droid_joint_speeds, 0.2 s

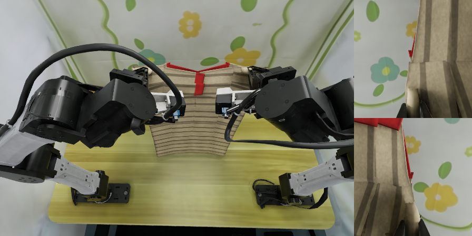R joints 88 79 118 -86 66 -49, 163 -119 473, 92 25 -30, 27 13 95, 12. L joints -88 78 116 -85 -65 49, 162 120 471, 92 -25 -30, -28 12 -95, 12. Camera -165 33 837, 51 3 -86, 2 -100 -2

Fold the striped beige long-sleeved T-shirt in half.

[-0.50, 0.07, 0.10, 0.03, -0.61, 0.03, 1.00, 0.50, 0.03, 0.01, 0.11, 0.60, 0.03, 1.00]
